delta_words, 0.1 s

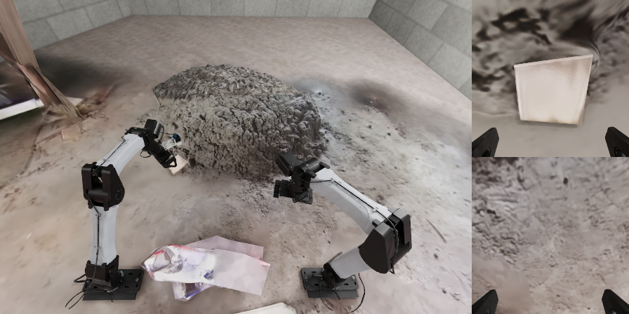R 228 719 362, 5 99 15, 97 -2 -22, 94. L -321 786 600, 25 94 22, 66 0 -75, 93. Camera 872, 1 79 62, 100 -1 0

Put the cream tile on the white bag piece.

R right 0 close 1 L right 7 down 11 away 15 tipaway 8 ccw 2 tipleft 5 open 1
